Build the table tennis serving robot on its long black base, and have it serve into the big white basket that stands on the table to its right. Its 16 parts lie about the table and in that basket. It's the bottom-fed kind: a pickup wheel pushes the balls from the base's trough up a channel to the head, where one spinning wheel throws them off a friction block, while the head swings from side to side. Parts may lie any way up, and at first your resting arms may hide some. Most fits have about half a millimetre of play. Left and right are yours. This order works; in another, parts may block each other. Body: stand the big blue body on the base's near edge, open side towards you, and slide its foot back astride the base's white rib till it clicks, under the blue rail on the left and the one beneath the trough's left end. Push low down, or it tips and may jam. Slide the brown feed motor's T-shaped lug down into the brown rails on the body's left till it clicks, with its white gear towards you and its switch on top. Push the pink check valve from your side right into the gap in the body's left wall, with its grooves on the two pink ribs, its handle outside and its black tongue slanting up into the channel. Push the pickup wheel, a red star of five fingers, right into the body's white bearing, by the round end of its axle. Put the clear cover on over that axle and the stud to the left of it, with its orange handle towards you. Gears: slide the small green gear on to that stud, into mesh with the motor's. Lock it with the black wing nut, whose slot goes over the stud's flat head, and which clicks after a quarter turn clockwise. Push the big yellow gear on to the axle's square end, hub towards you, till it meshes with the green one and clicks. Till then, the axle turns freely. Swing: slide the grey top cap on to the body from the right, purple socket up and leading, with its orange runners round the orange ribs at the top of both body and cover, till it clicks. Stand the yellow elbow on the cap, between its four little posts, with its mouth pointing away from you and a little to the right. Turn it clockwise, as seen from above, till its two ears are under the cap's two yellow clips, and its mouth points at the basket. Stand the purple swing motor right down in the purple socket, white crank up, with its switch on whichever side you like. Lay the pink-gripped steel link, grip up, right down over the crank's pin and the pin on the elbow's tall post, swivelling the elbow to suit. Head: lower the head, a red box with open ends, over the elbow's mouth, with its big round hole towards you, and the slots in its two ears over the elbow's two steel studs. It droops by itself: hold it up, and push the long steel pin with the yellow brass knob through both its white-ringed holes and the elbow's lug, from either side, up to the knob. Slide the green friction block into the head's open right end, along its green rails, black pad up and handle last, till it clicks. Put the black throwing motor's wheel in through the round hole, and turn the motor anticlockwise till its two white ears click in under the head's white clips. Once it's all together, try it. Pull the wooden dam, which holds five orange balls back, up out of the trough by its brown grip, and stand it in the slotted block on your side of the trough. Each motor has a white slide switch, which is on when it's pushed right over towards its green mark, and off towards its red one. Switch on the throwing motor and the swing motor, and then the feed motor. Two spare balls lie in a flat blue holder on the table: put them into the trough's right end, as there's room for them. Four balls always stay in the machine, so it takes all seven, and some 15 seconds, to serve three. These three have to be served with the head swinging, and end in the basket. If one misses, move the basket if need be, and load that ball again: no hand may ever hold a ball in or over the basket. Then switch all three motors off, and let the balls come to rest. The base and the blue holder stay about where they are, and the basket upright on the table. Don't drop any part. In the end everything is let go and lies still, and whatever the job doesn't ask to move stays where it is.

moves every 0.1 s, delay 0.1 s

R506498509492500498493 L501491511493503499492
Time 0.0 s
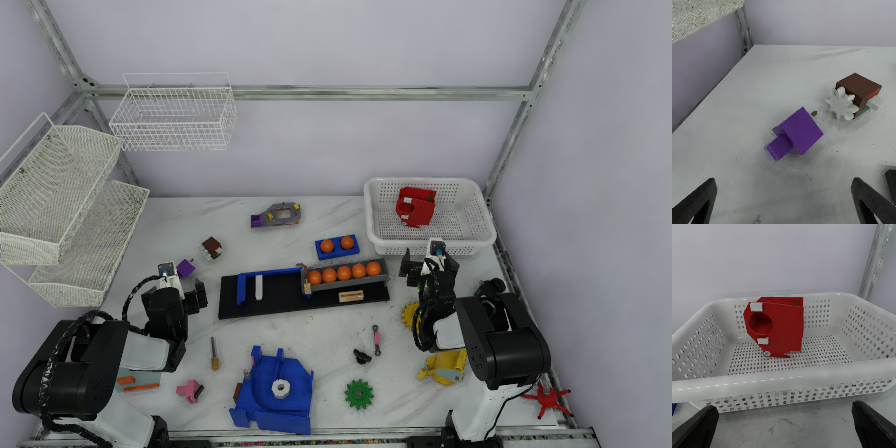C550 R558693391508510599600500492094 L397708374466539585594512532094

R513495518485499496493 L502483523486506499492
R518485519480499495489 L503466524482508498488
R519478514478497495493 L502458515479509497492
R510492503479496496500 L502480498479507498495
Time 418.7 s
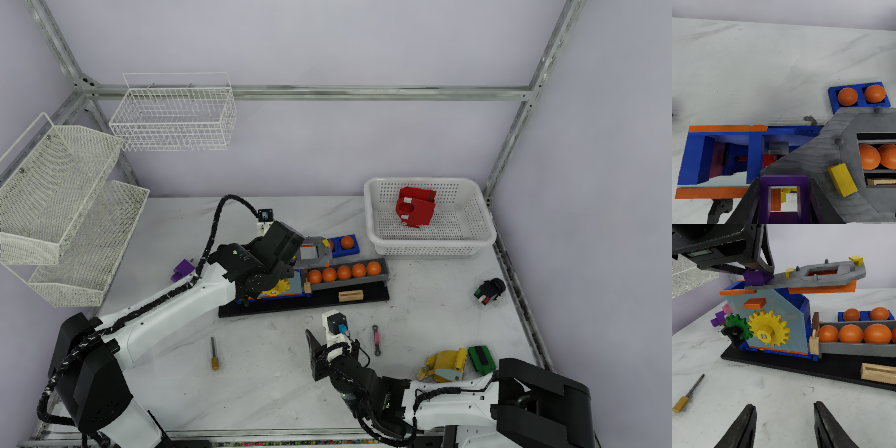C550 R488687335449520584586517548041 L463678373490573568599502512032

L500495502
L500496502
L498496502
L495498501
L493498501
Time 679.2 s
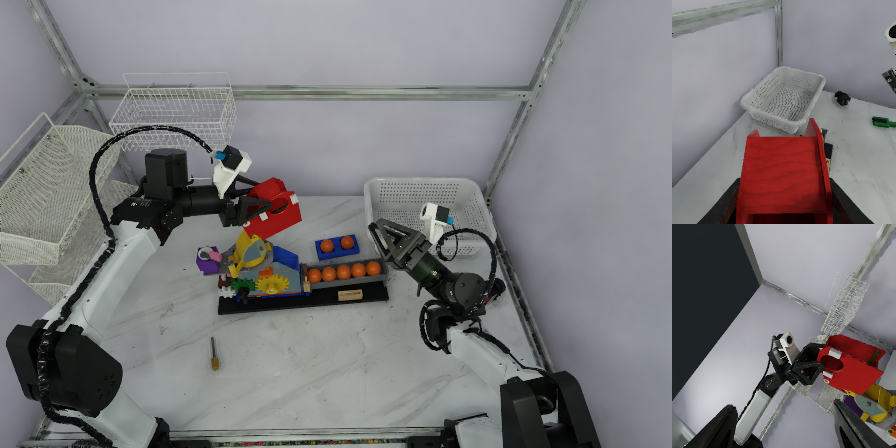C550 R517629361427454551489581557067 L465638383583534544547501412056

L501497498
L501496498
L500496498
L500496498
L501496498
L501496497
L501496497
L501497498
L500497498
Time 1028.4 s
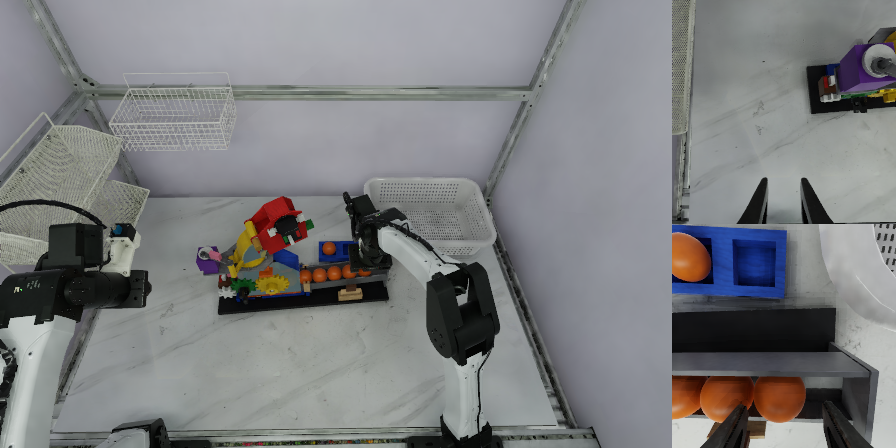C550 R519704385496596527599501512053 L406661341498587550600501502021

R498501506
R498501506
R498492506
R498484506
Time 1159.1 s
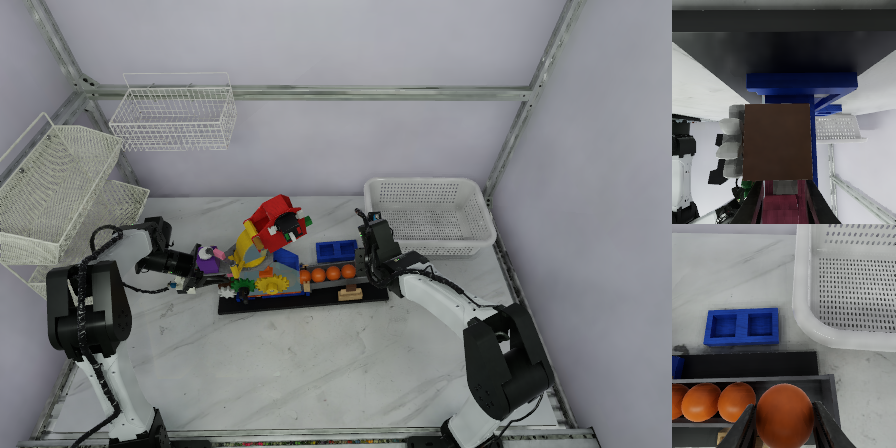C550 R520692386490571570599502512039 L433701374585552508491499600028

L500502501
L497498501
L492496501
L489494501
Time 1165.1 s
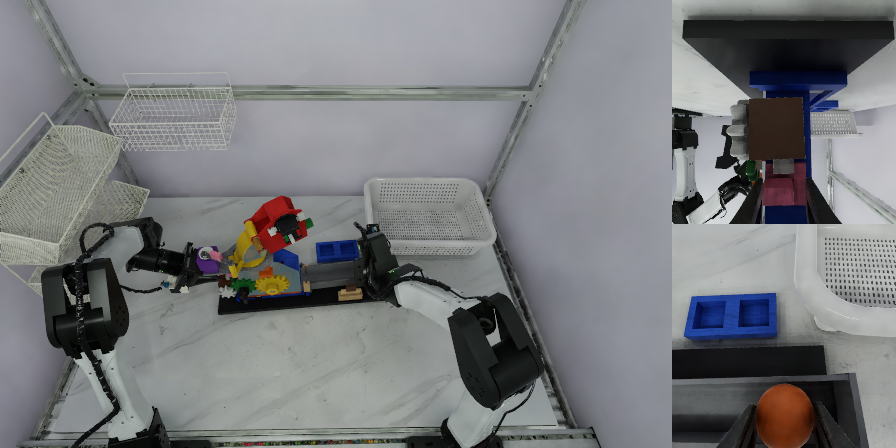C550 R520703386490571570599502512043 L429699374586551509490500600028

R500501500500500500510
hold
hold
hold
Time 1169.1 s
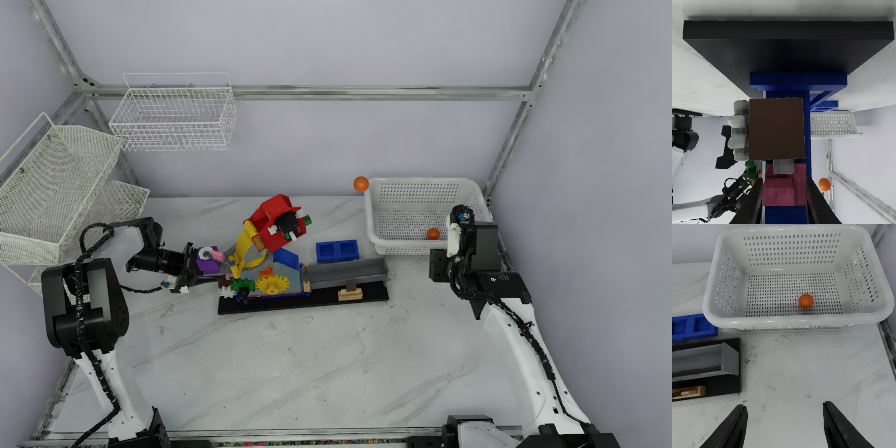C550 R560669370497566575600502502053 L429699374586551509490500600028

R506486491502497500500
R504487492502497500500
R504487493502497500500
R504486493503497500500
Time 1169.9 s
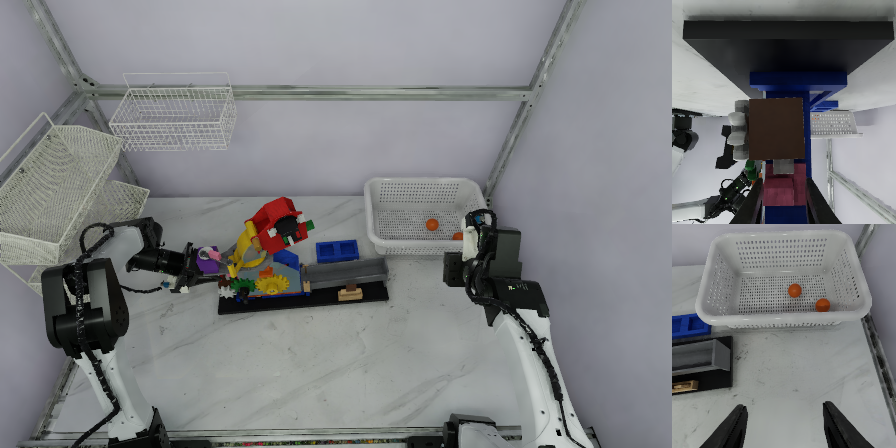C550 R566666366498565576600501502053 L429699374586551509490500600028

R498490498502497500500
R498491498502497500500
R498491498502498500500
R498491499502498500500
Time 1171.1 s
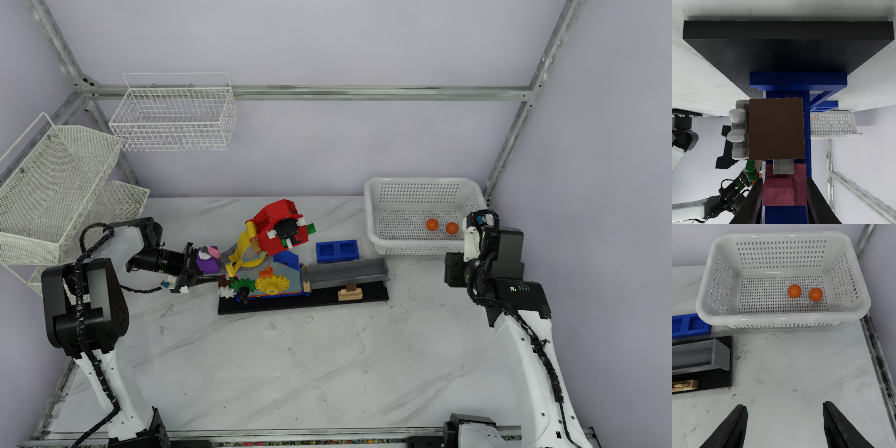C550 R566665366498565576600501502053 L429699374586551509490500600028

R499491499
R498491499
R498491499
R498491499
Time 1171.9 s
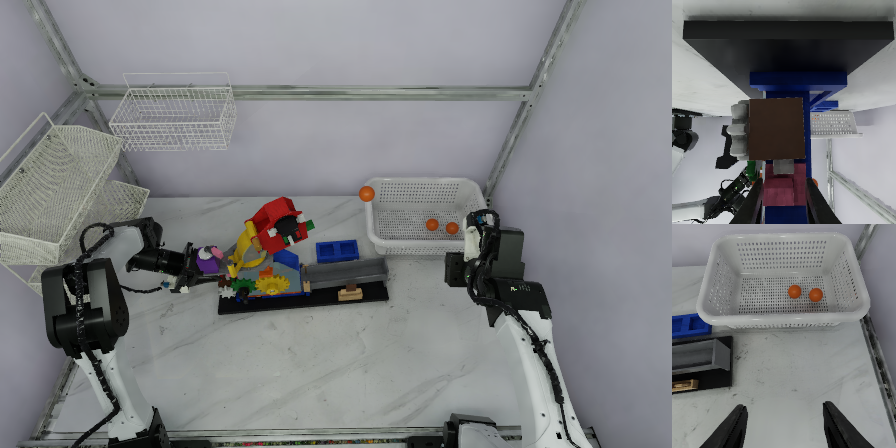C550 R566665365498565576600501502053 L429699374586551509490500600028

R498492499
R498493499
R499493499
R499493499
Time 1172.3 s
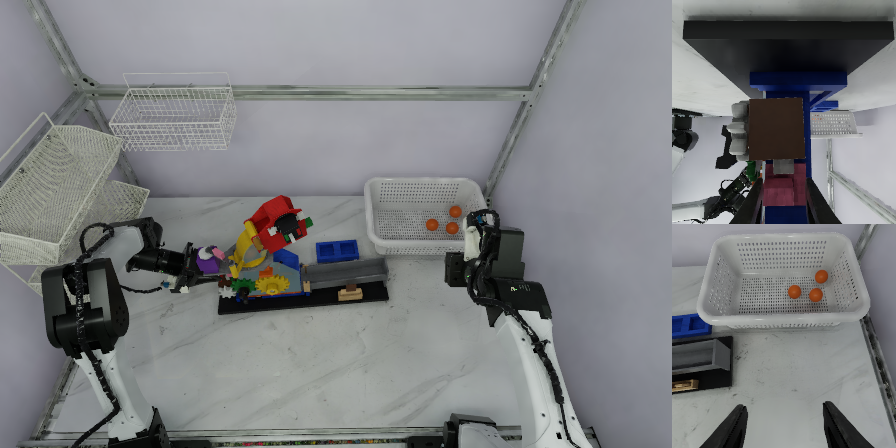C550 R566665365498565576600501502053 L429699374586551509490500600028

R498493499
R498493499
R498493499
R499493499
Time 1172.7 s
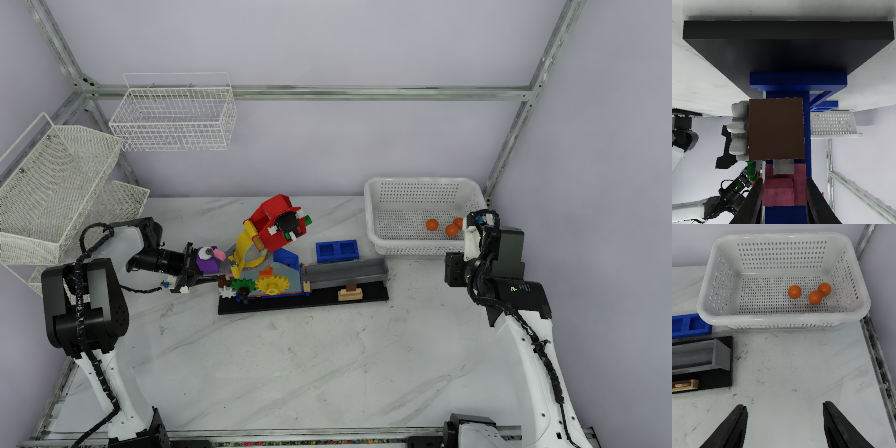C550 R566665365498565576600501502053 L429699374586551509490500600028

R498493499
R498493499
R498493499
R499493499
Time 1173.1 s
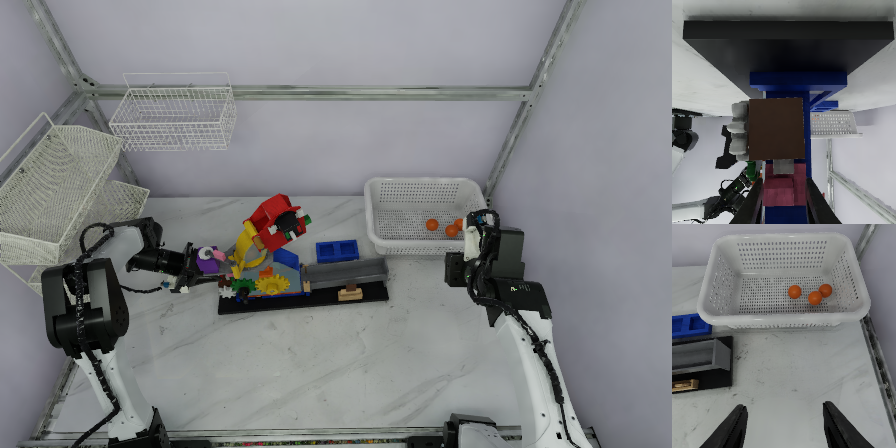C550 R566665365498565576600501503053 L429699374586551509490500600028

R499493499
R498493499
R499494499
R499495499
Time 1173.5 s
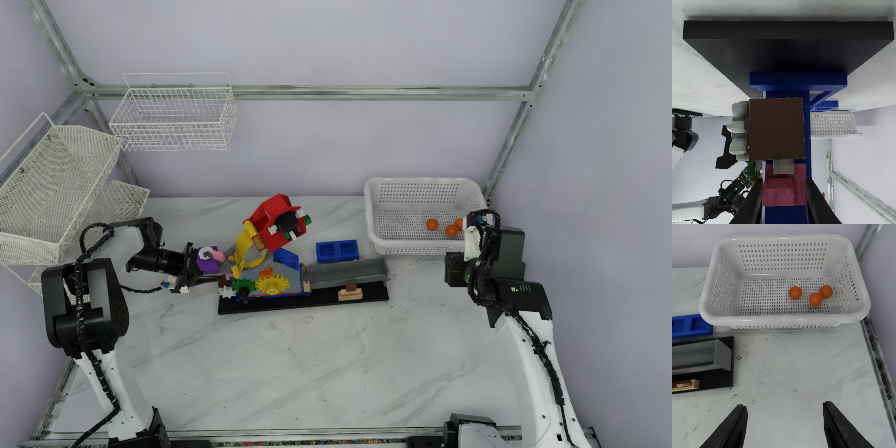C550 R566664365497564577600501503053 L429699374586551509490500600028

R499495499
R499495500
R499495500
R499495500
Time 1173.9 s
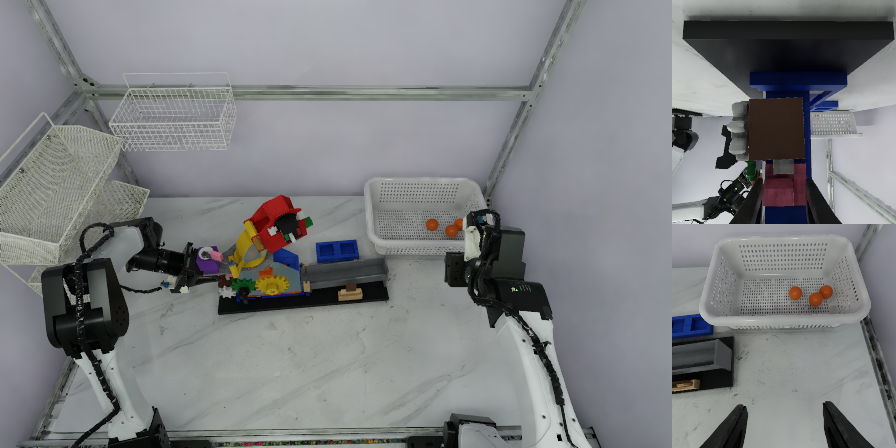C550 R566664365497564577600501503053 L429699374586551509490500600028

R499495499
R499496499
R499497499
R499497500
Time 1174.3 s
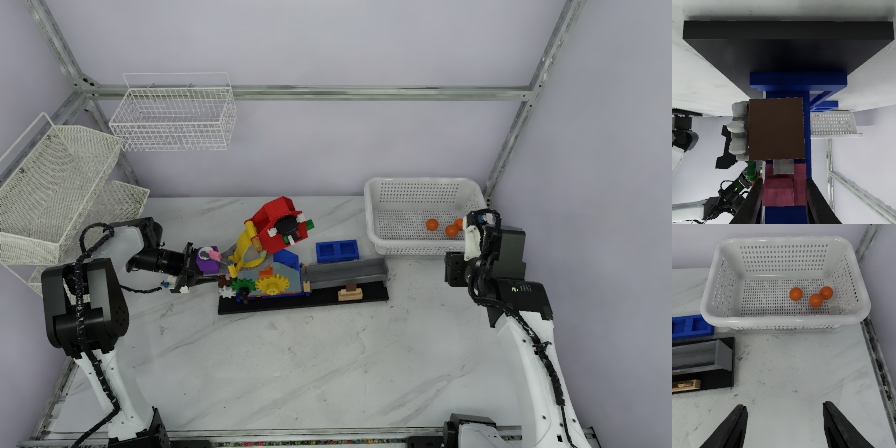C550 R566664365497564577600501503053 L429699374586551509490500600028

R500497500
R500497500
R500497500
R500498499
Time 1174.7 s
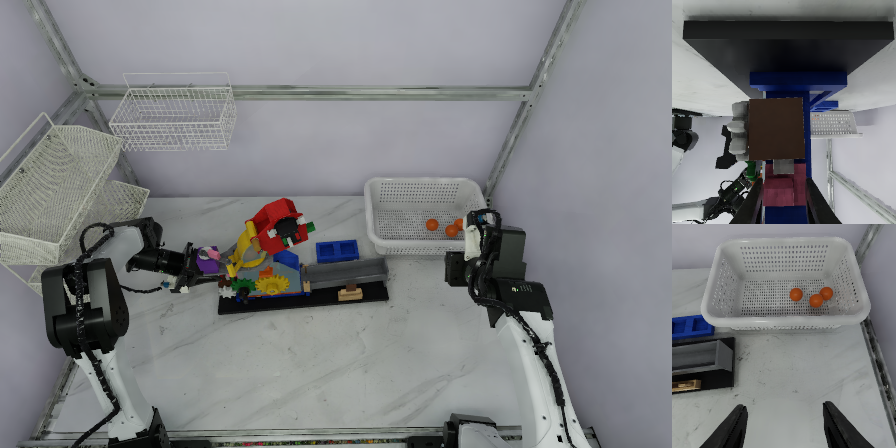C550 R566664365497564577600501504053 L429699374586551508490500600028

R500498499
hold
hold
hold
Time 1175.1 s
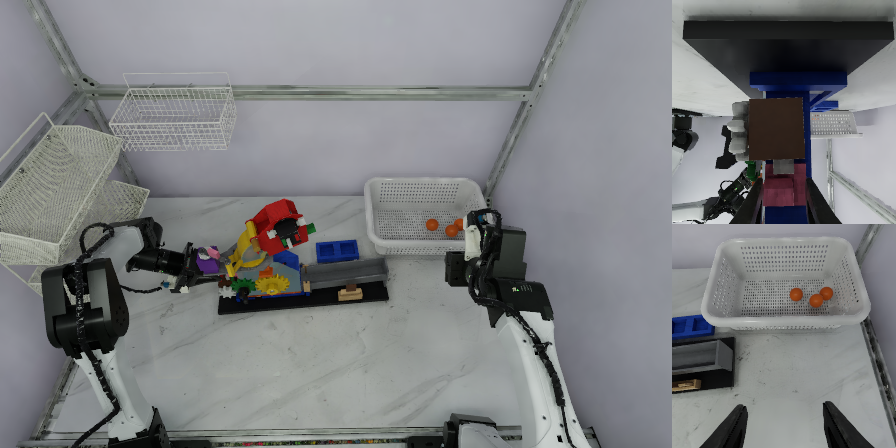C550 R566664365497564577600501504053 L429699374586551509490500600028

hold
hold
hold
hold
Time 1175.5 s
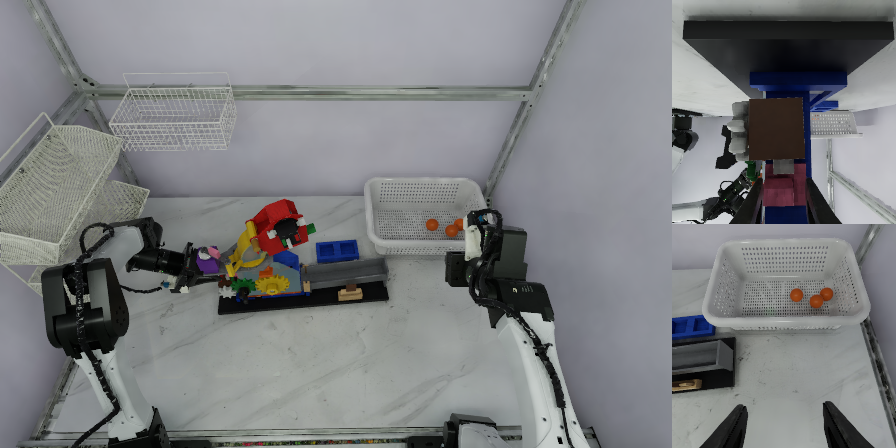C550 R566663365496564577600501504053 L429699374586551509490500600028

hold
hold
hold
hold
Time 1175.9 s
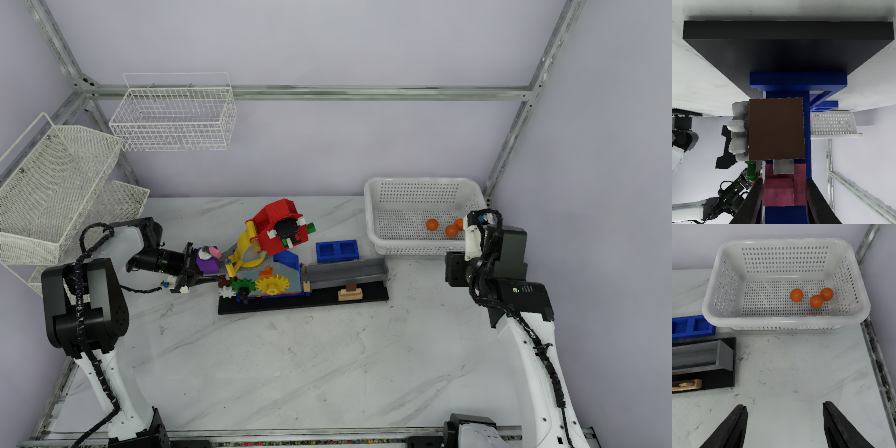C550 R566663365496564577600501504053 L429699374586551508490500600028

hold
hold
hold
hold
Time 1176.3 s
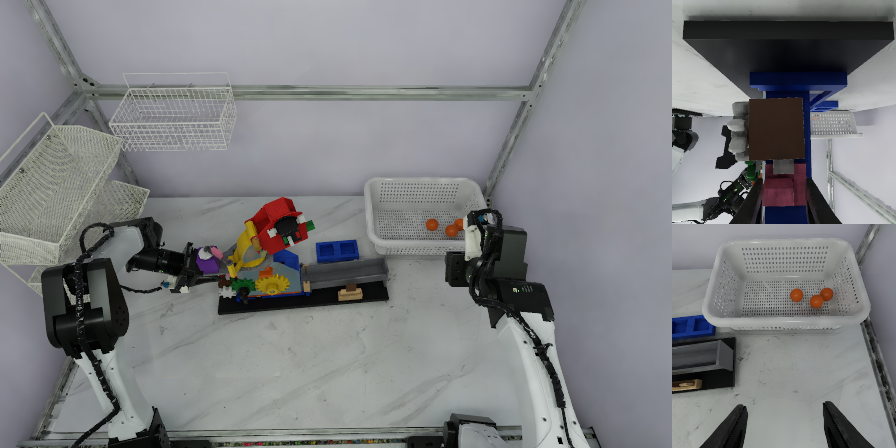C550 R566663365496563577600501504053 L429699374586551508490500600028

hold
hold
hold
hold
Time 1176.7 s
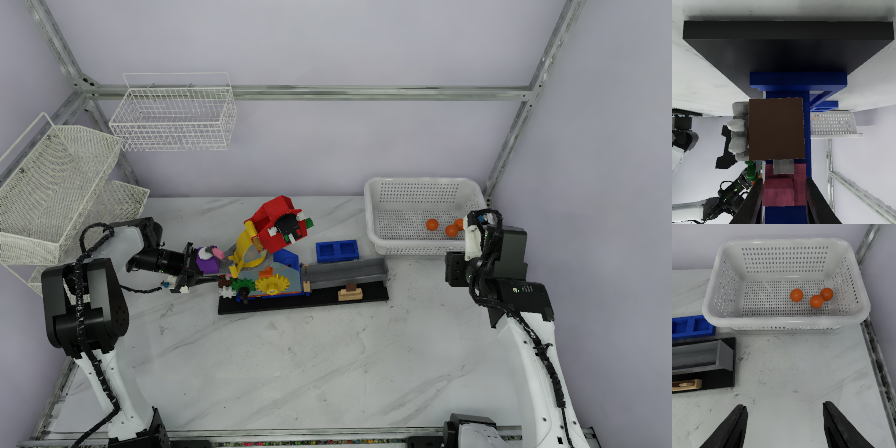C550 R566663365496563577600501504053 L429699374586551508490500600028

hold
hold
hold
L503502500
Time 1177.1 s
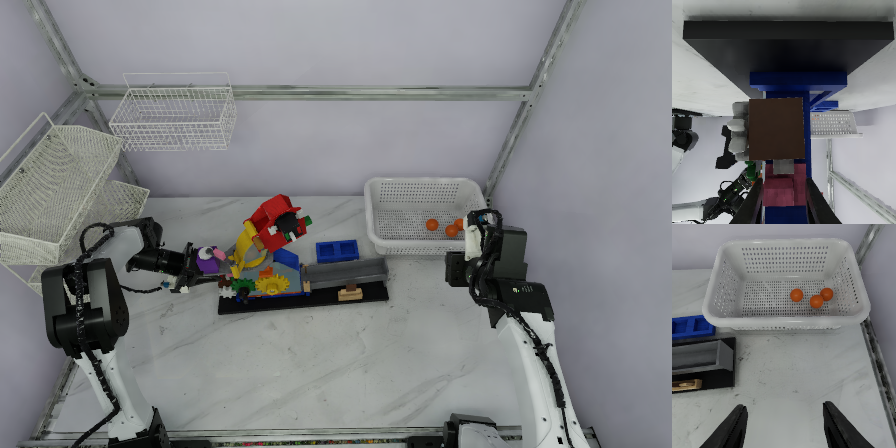C550 R566663365496563577600501504053 L429699374586551508490500600028

L505503501
L507505501
L509506500
L510507500
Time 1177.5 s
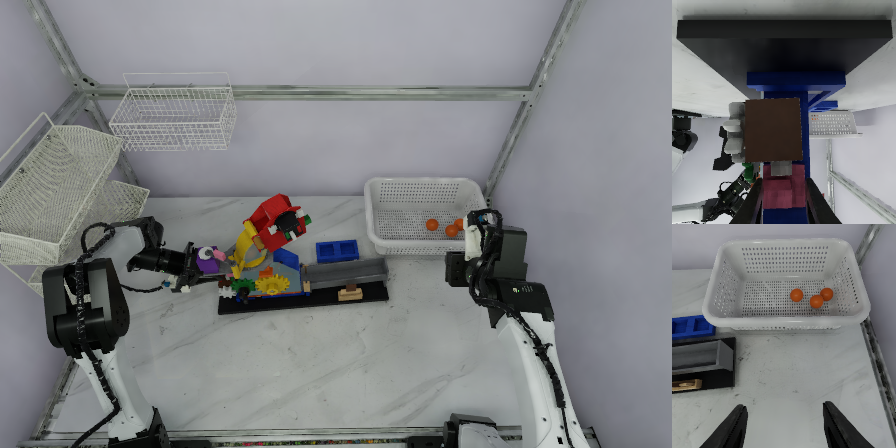C550 R566663365496563577600501504053 L430700375586551508491499600028

L510506500
L507504501
L504502500
L502500500
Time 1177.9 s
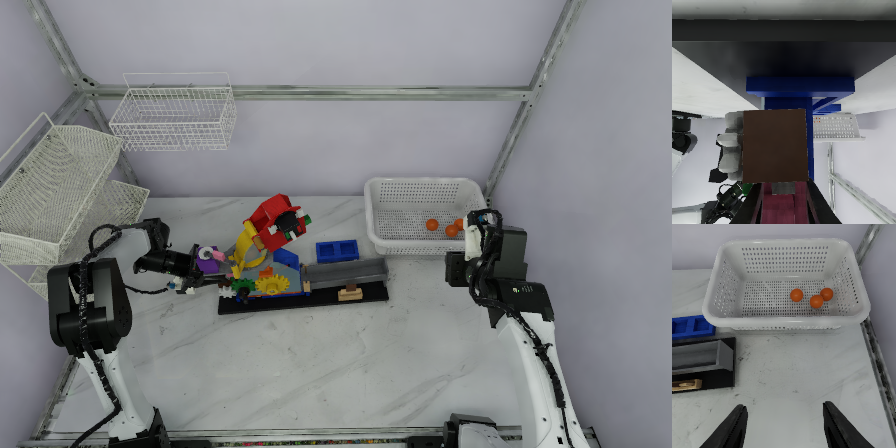C550 R566663365496563577600501504053 L432701375585551508491500600028

hold
L502500499
L502500499
L502499499
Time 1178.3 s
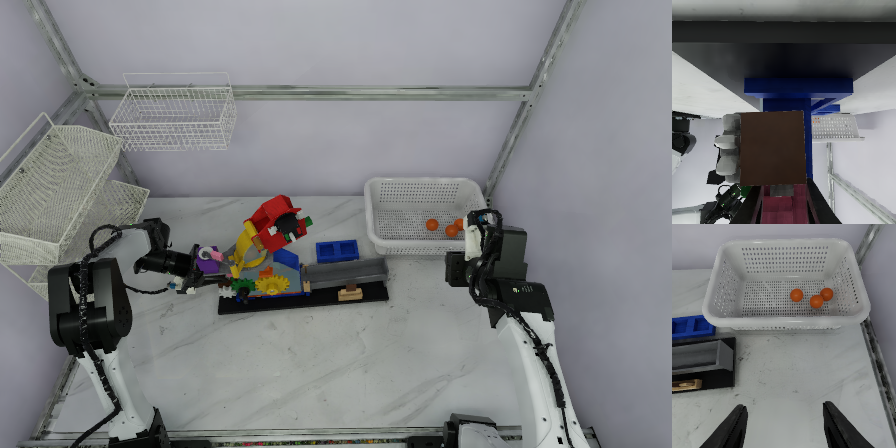C550 R566663365496563577600501504053 L432702375585551508490500600028

L502499499
L502499499
L502498499
L502497499
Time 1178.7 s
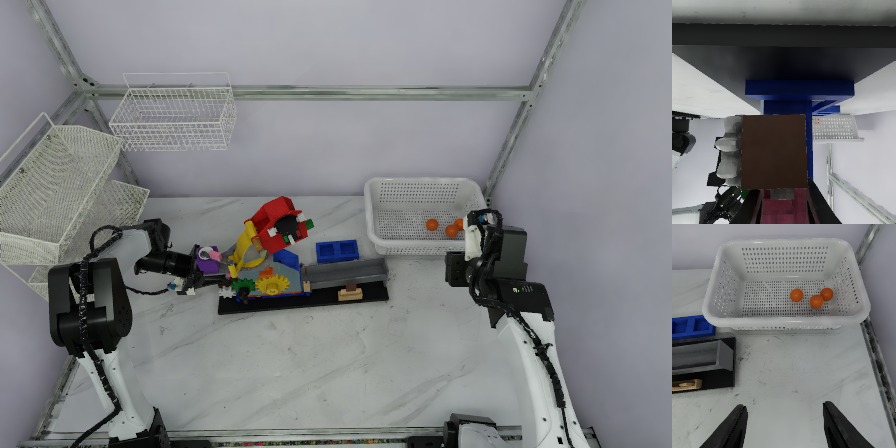C550 R566663365496563577600501504053 L432702375585551508490501599028

L502497499
L501497499
L502497499
L502497499
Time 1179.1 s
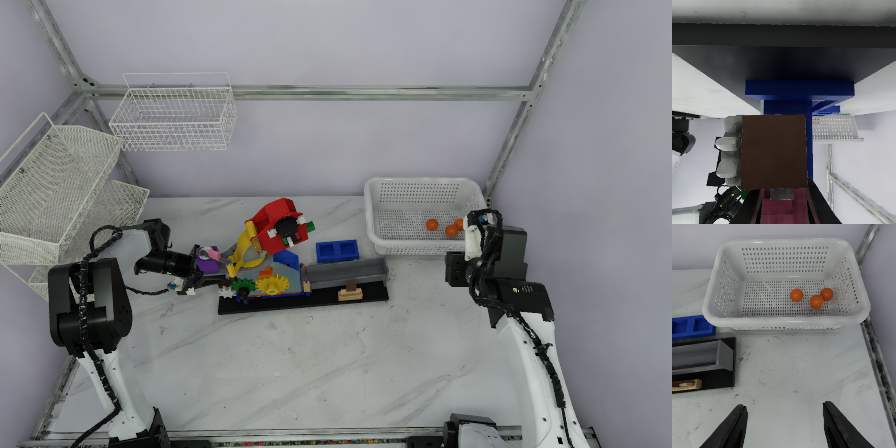C550 R566663365496563577600501504053 L432702375585551508490501599028

L501497499
L501497499
L501497499
L502497499
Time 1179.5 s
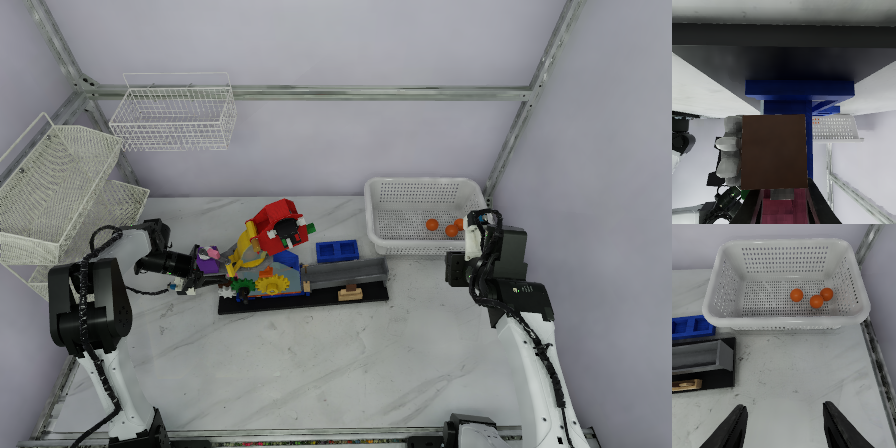C550 R566663365496563577600501504053 L432702375585551508490501599028

L502497499
L501497499
L501497499
L502497499
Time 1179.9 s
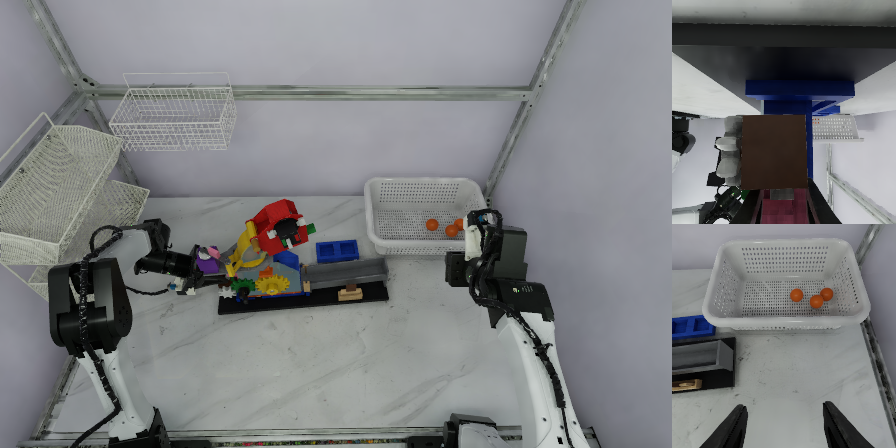C550 R566663365496563577600501504053 L432702375585551508490501599028

L501497499
L501497499
L501497499
L502497499
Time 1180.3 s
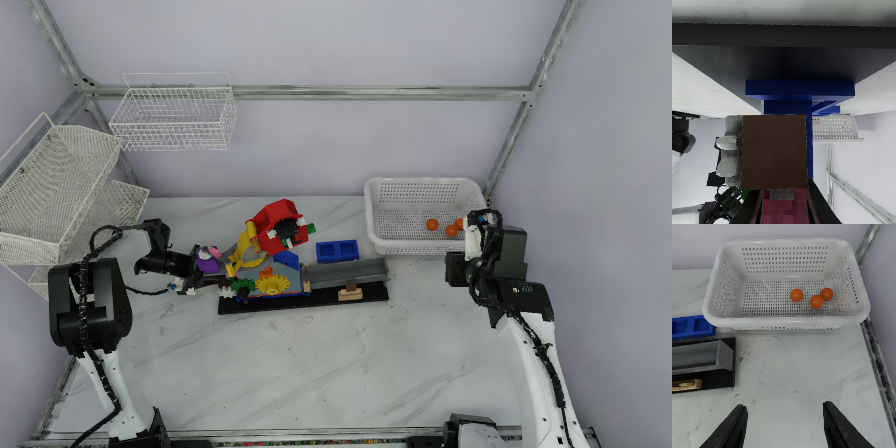C550 R566663365496563577600501504053 L432702375585551508490501599028

L502497499
L501497500
L501497500
L501497500
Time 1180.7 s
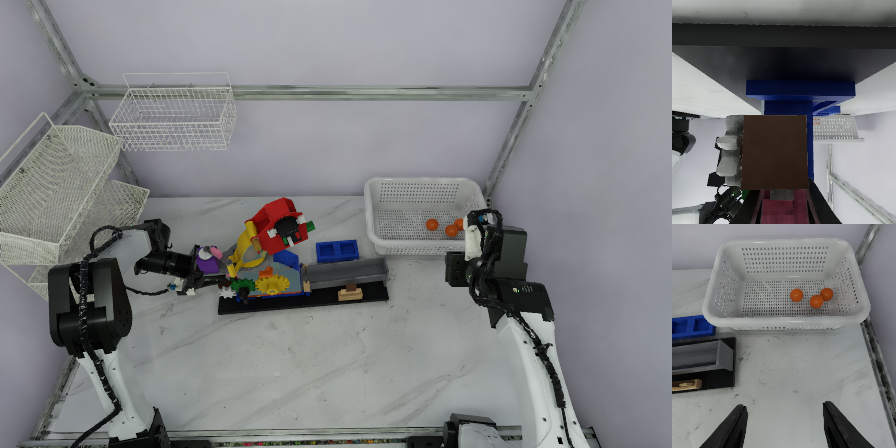C550 R566663365496563577600501504053 L432702375585551508490501599028

L501497500
L501497500
L501497500
L501497500
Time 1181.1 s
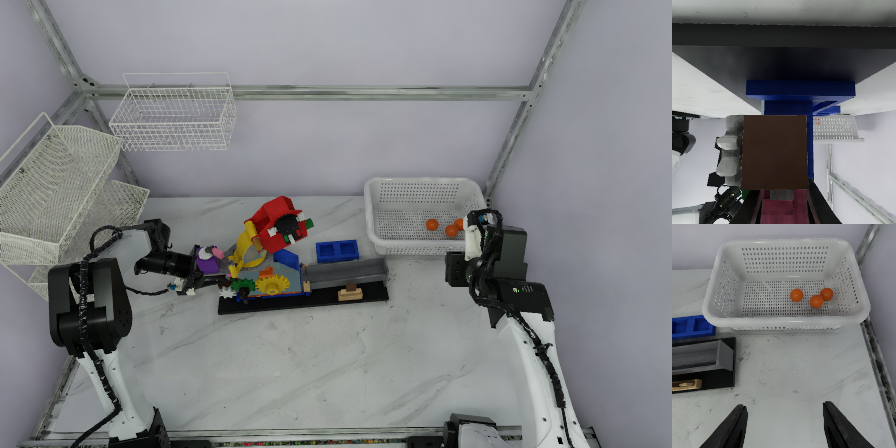C550 R566663365496563577600501504053 L432702375585551508490501599028

L501497500
L501497500501500500483
L501498500501500500483
L500498500500500500490
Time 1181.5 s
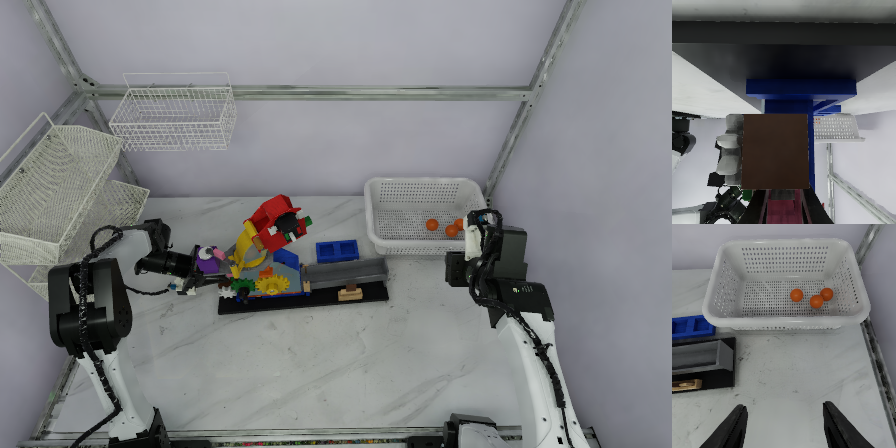C550 R566663365496563577600501504053 L433702375585551508490500600016

hold
hold
hold
L500498501500500500506
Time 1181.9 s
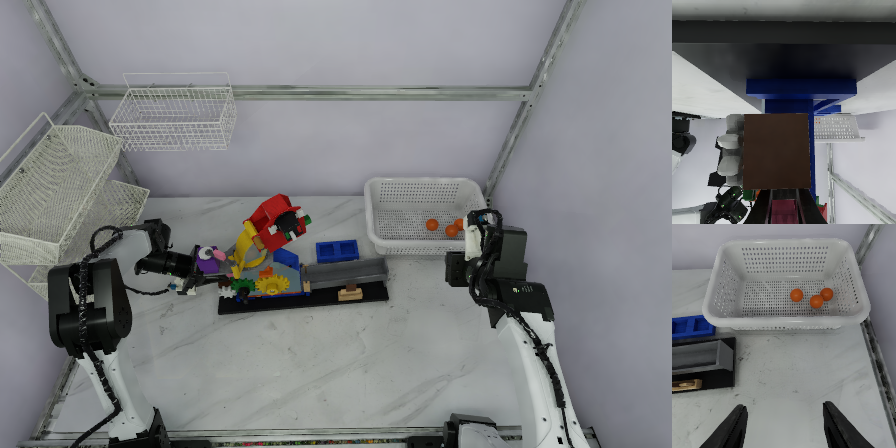C550 R566663365496563577600501504053 L433702375585551508490500600016

hold
hold
hold
hold
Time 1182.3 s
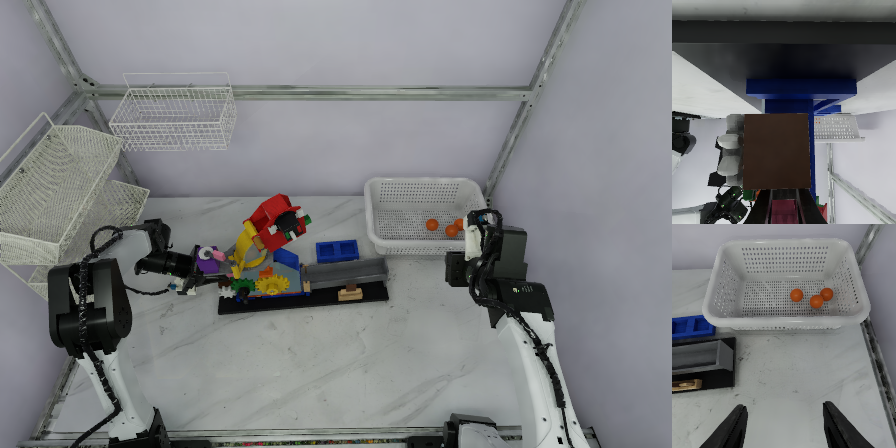C550 R566663365496563577600501504053 L433702375585551508490500600016

hold
hold
hold
hold
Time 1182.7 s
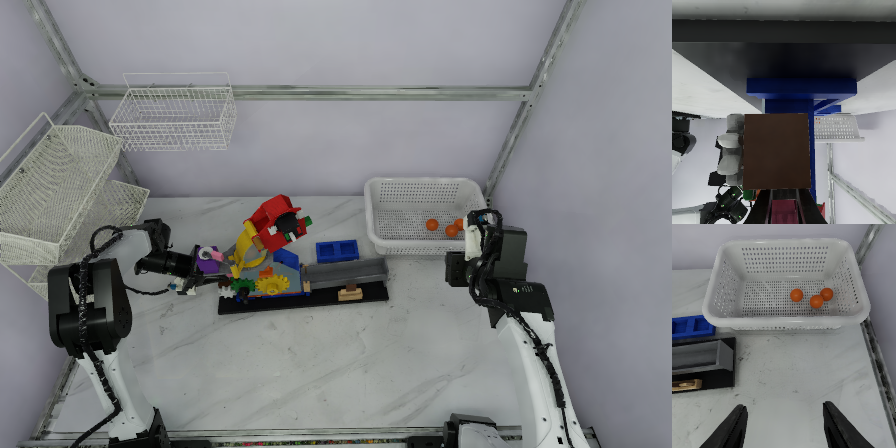C550 R566663365496563577600501504053 L433702375585551508490500600016

L496499500
L493499500
L490500500
L488500499
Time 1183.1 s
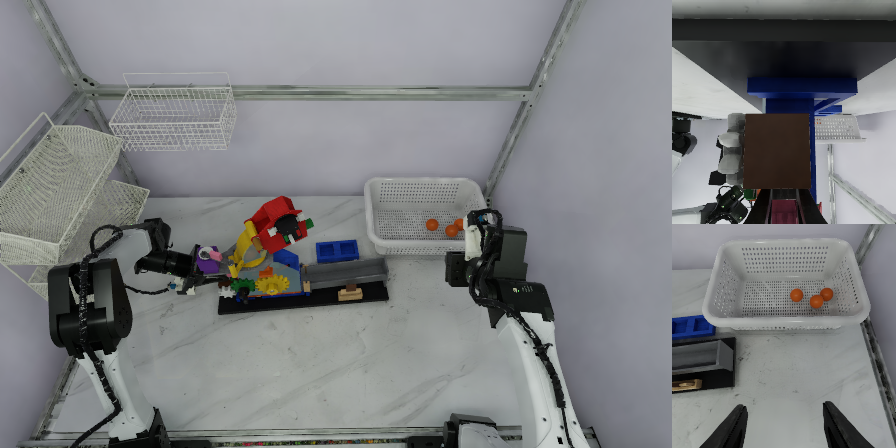C550 R566663365496563577600501504053 L432701374585552508491500600016

L486500499
L485501499
L488501499499499497500
L492501499499499497500
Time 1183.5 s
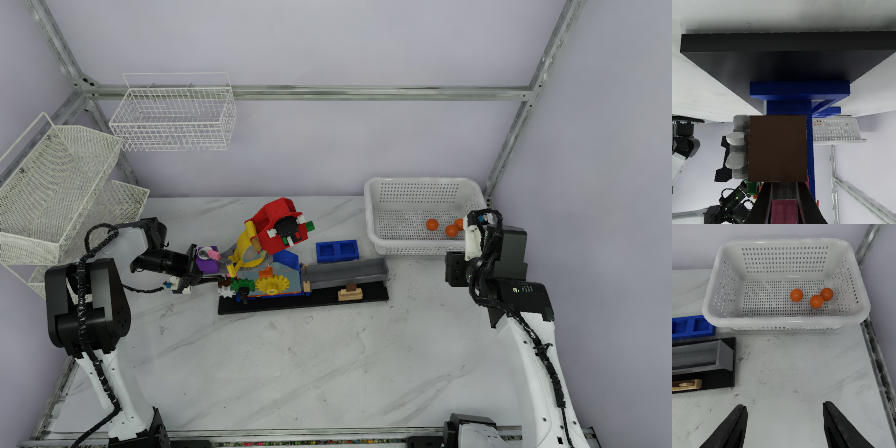C550 R566663365496563577600501504053 L430701374584554507492499600016

L492501499499498497500
L492501499498498497500
L492501499498498497500
L495501499498498497500
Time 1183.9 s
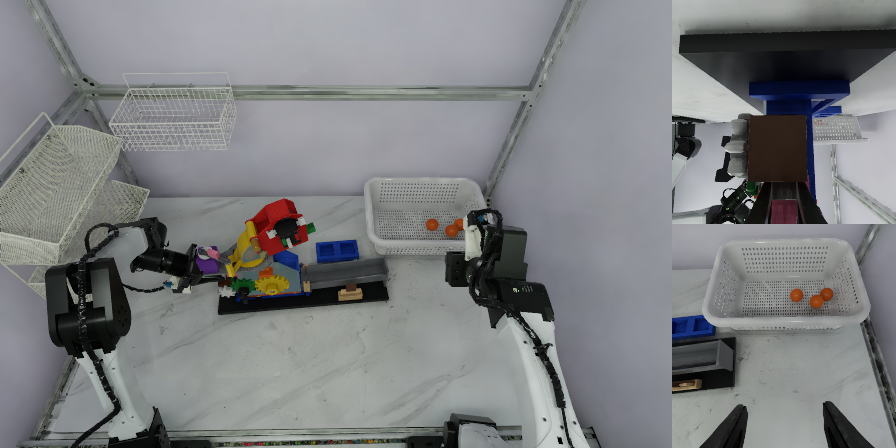C550 R566663365496563577600501504053 L430701374584554507493498600016

L497501500498498497500
L500501500498498497500
L501501500498498497500
L501501500498498497500
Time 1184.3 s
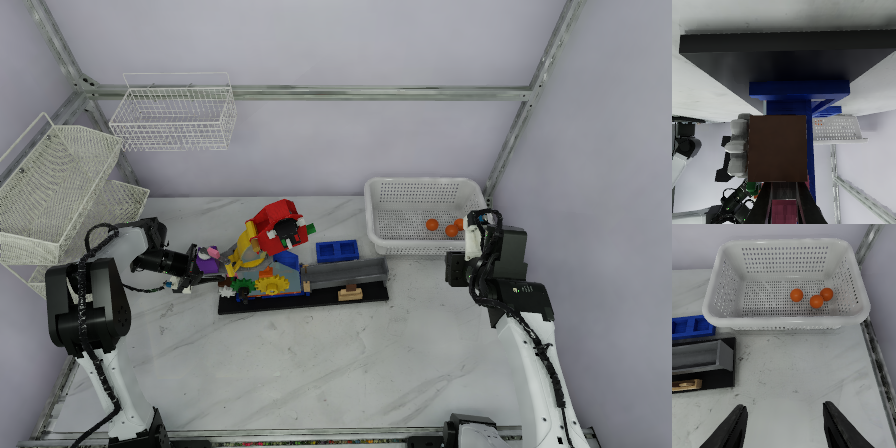C550 R566663365496563577600501504053 L430701374584554507492499600016

L501501500499498497500
L500501500499498497500
L500501500499498497500
L500501500500499497500
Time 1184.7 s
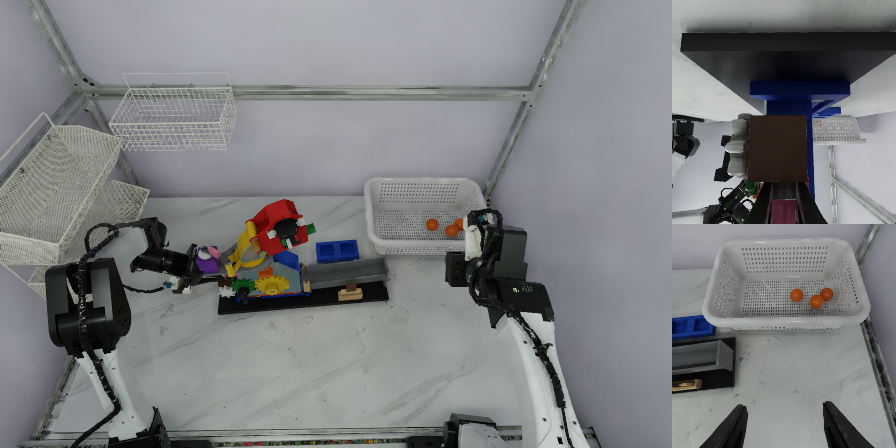C550 R566663365496563577600501504053 L430701374584554507492500600016

L500501500500499497514
L500501500500499497513
L500501500500499497508
L500502500
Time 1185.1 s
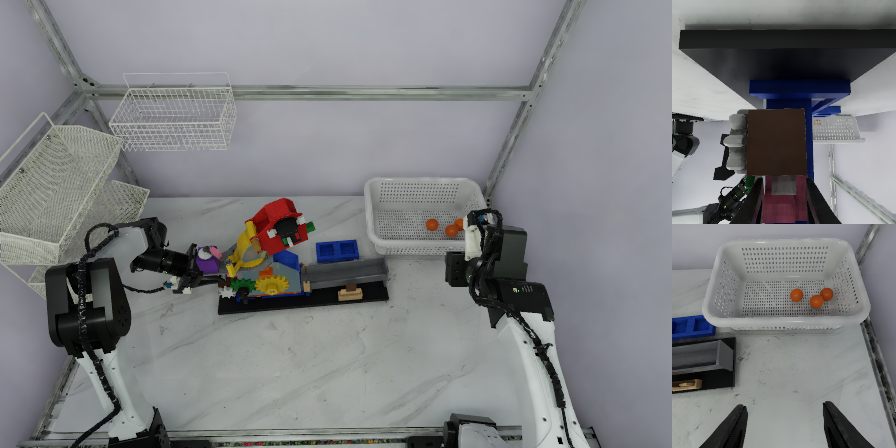C550 R566663365496563577600501504053 L430701374585553507491500600028

L500502500
L500503500
L497501499
L494499499
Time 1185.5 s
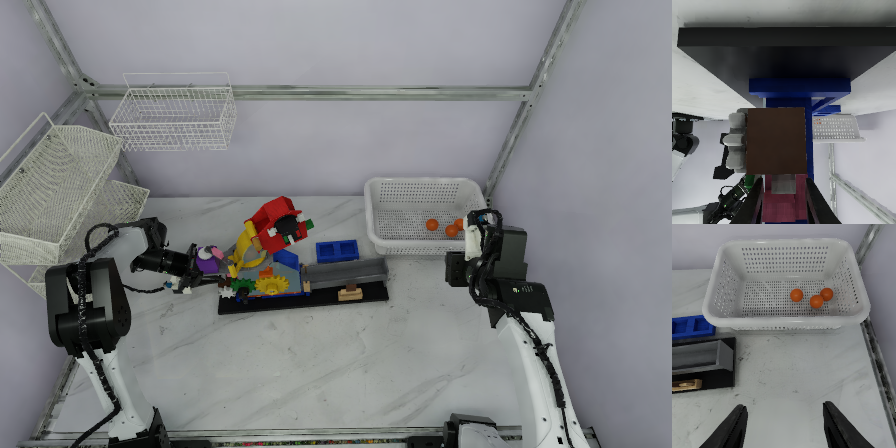C550 R566663365496563577600501504053 L430701374585553507491500600028

L492497499
L489496499
L491497499
L494501498
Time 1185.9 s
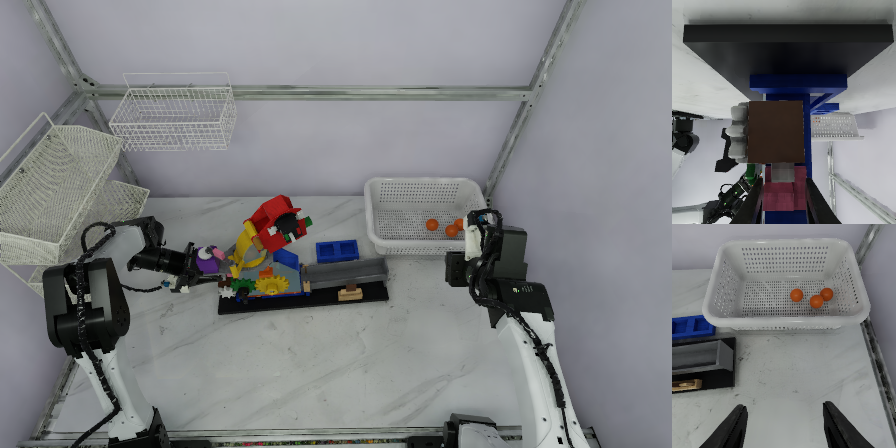C550 R566663365496563577600501504053 L429699374585553508491500600028

L497503498
L497503499
L497503500
L497503500
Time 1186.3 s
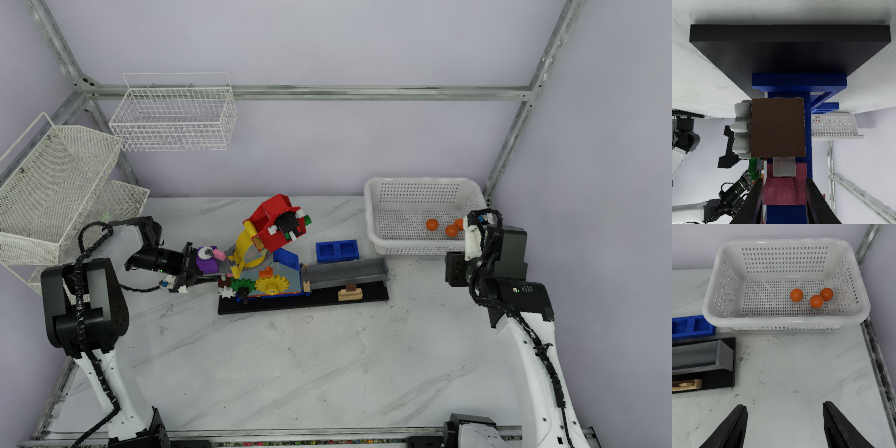C550 R566663365496563577600501504053 L428699374585552508491500600028

L497504500
L497504500
L497504500
L497504500
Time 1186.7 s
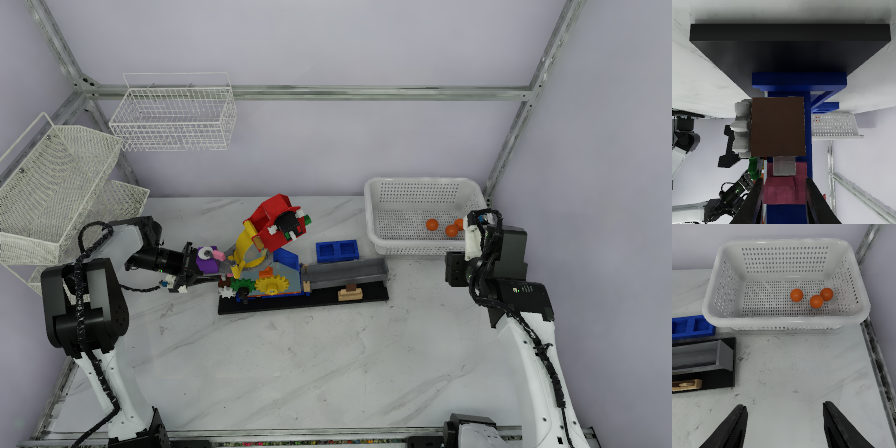C550 R566663365496563577600501504053 L428699374585552508491500600028

L497504500
L497504500
L497504500
L498504500
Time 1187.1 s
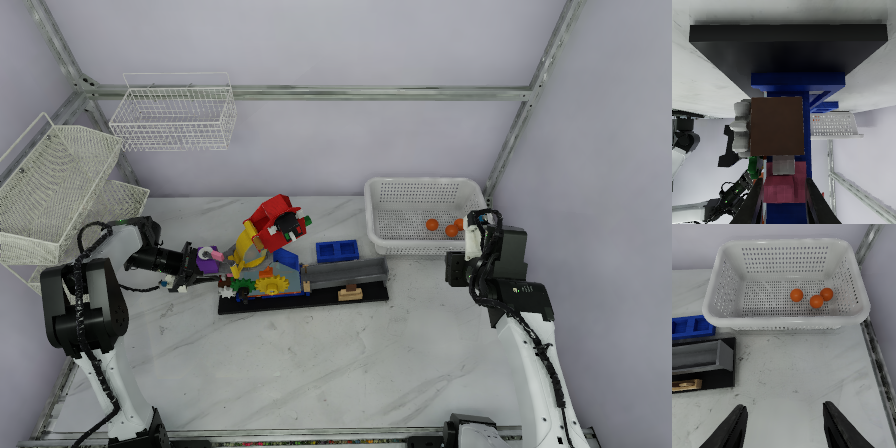C550 R566663365496563577600501504053 L428698374585552508491499600028

L500504499
L501505499
L501505499
L501505499
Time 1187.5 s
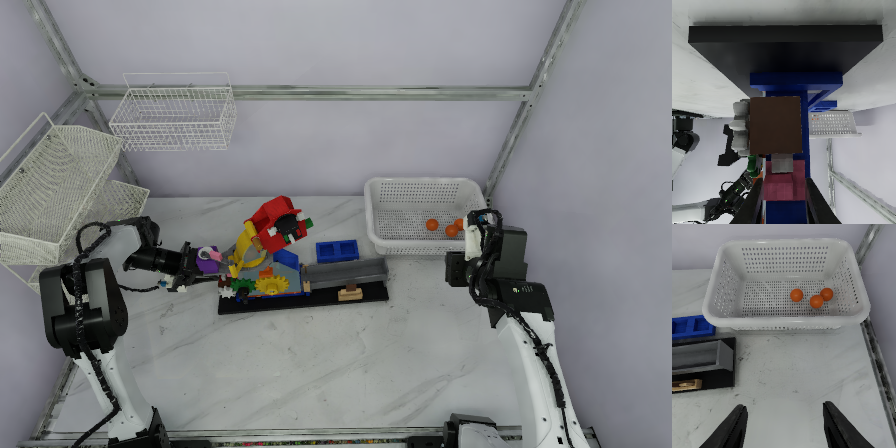C550 R566663365496563577600501504053 L428698374585552509491499600028

L500505499
L500505499
L500505499
L500505499
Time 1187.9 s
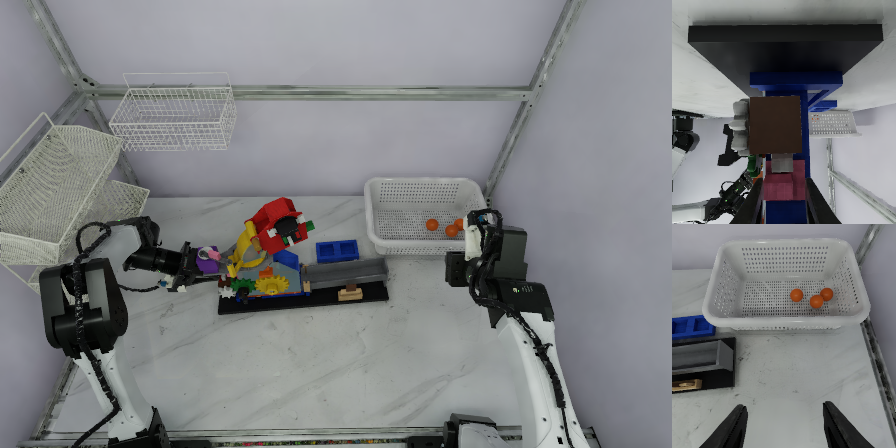C550 R566663365496563577600501504053 L428698374585552509491499600028

L500505499
L500505499
L500505499
L500503499
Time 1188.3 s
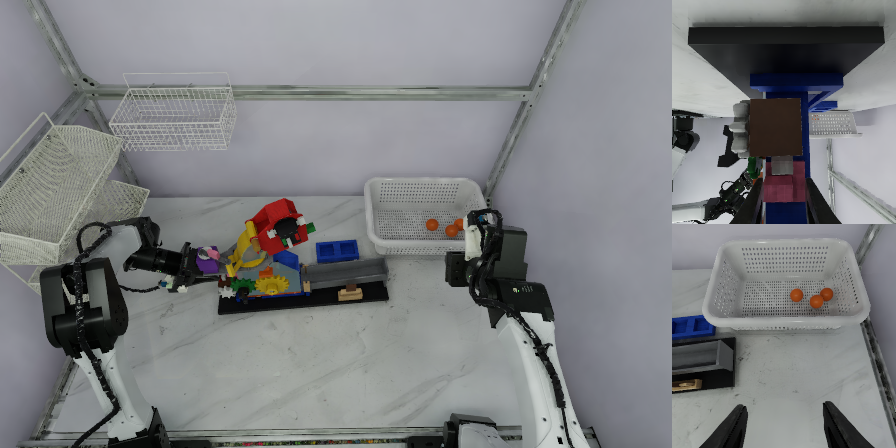C550 R566663365496563577600501504053 L428699374585551508491499600028

L500502499
hold
hold
hold
